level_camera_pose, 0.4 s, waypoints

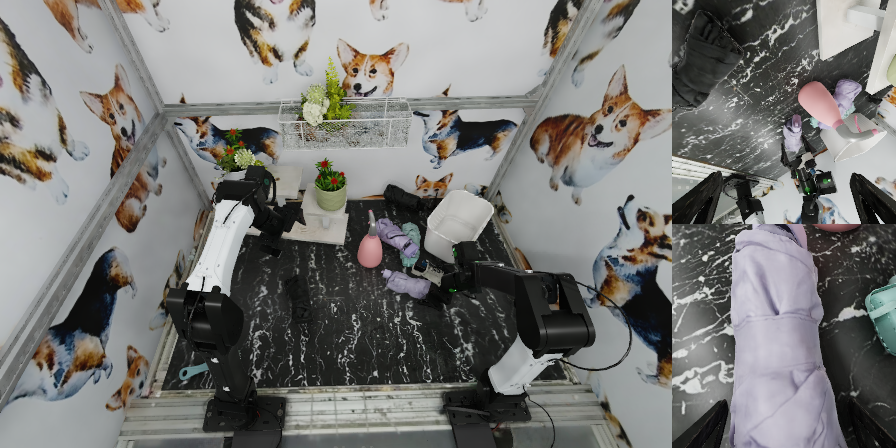R 270 875 458, -52 82 24, 43 1 90, 90. L -122 642 492, 46 87 19, 40 -39 83, 91. Camera 901, -1 76 65, 100 2 0
R568719364448582524543501590090 L470661373546587519540461583091

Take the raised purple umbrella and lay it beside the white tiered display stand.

R568719364448582524543501590016
